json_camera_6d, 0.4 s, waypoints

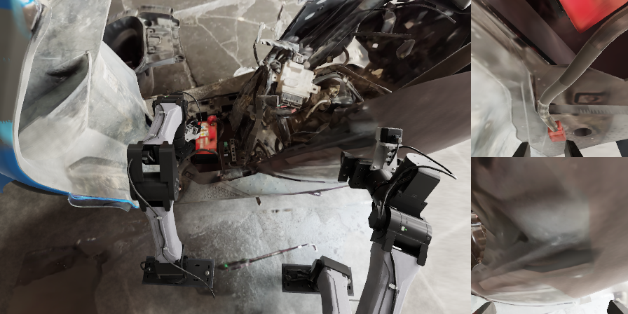R 310 0 677, 5 -53 85, 100 8 -1, 92. L -199 9 951, -14 60 79, 83 50 -24, 29. Camera 930, 1 -40 -92
{"right": {"position": [0.310, 0.000, 0.677], "rotation": [0.060, -0.846, -0.529, 0.997, 0.079, -0.014], "gripper": 0.092}, "left": {"position": [-0.199, 0.009, 0.951], "rotation": [0.537, -0.625, 0.566, 0.832, 0.502, -0.236], "gripper": 0.029}}

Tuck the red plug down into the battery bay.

{"right": {"position": [0.310, 0.000, 0.676], "rotation": [0.060, -0.846, -0.530, 0.997, 0.079, -0.013], "gripper": 0.092}, "left": {"position": [-0.203, 0.023, 0.982], "rotation": [0.544, -0.634, 0.549, 0.827, 0.517, -0.222], "gripper": 0.028}}
